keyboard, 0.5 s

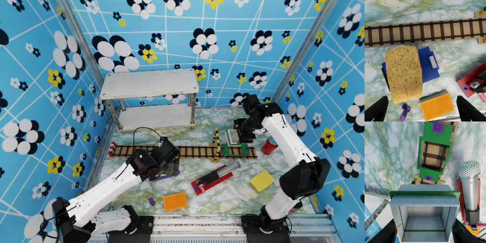R 266 677 464, -17 96 21, 11 23 -97, 74. L -85 692 321, 8 88 46, 99 -3 -11, 93. Camera 894, -1 77 64, 100 1 0

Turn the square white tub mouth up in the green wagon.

R> d13 f71 w13 k8 e4 l4 x11 L> a2 r3 s3 k1 q2 l1
